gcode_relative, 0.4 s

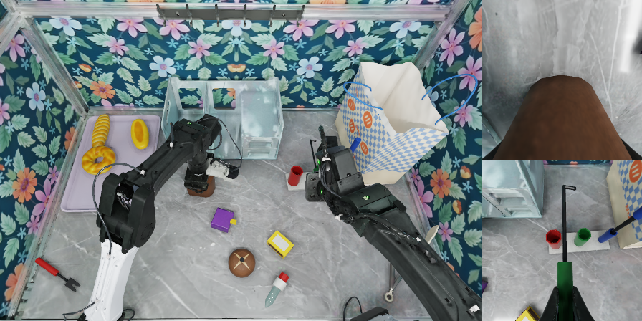R 341 -211 201, 64 0 -77, 1 -100 0, 14. L 422 110 45, 0 1 -100, -99 12 0, 73. Camera -5 -2 853, 53 -1 -85, 0 -100 1

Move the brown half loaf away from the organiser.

T1 G91 G1 X0.0 Y0.0 Z0.0 A0.0 B0.0 C0.0 S0.0
T2 G91 G1 X-3.2 Y0.7 Z10.0 A-0.1 B-0.1 C0.0 S62.8
